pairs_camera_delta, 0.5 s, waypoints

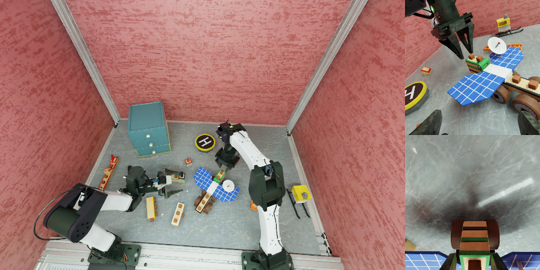R 104 161 890, -12 72 68, 82 46 -33, 37. L -106 209 813, 96 -7 25, 17 91 -37, 77. Camera 896, 1 -64 -77

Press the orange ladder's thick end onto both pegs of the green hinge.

R: position x=+65 y=+3 z=-58 rotation rx=+2.8 ry=-2.6 rz=-7.3 grip=-1 | L: position x=+0 y=+0 z=+0 grip=+1
